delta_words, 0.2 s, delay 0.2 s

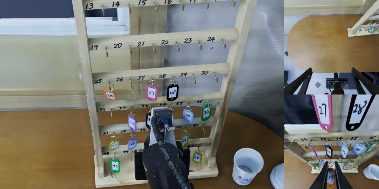R 33 707 453, -10 33 94, 99 2 10, 18. L -275 628 275, -1 88 48, 100 1 1, 93. Camera 949, 1 78 62, 100 -1 0

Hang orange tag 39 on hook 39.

R left 1 down 16 away 8 ccw 1 close 4 L right 0
